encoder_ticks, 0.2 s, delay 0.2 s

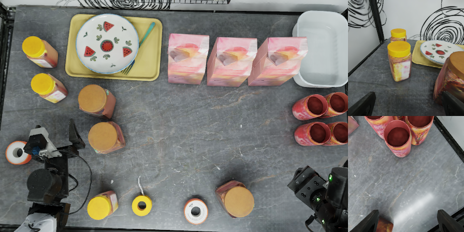R joints -4 60 56 -64 10 31, 225 -352 173, 35 -21 -91, -60 -79 -6, 82. L joints -4 88 12 62 -15 -5, 356 323 109, 95 21 -23, 22 -98 3, 90. Camera 277 3 865, 15 -1 -99, 2 -100 1
1999,2727,2684,1323,2167,2405,82,2005,3049,2179,2759,1882,1993,90

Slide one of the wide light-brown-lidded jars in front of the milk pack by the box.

2176,2536,2621,1264,2118,2310,89,2005,3049,2179,2759,1882,1993,90
